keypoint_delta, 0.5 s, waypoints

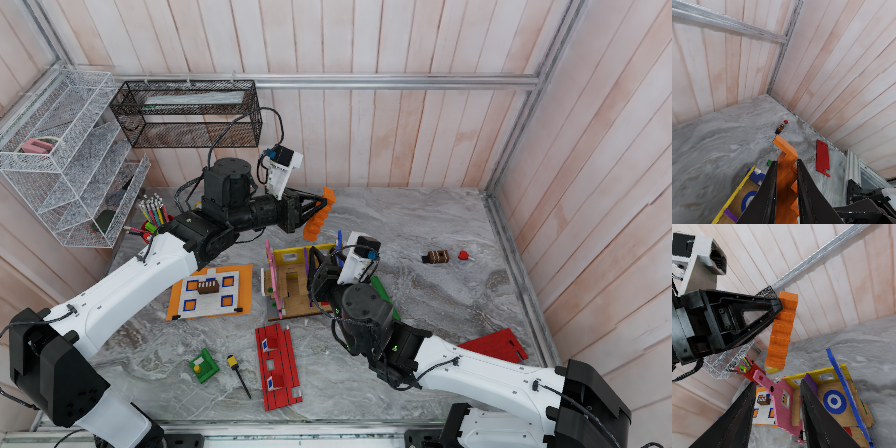R -22 580 403, -36 5 93, 79 54 28, 43. L -37 531 494, 84 27 47, 54 -38 -75, 21. Camera 877, 0 77 64, 100 0 0

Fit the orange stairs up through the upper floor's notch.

R485475499529498515518503500 L496485488498486506512476492
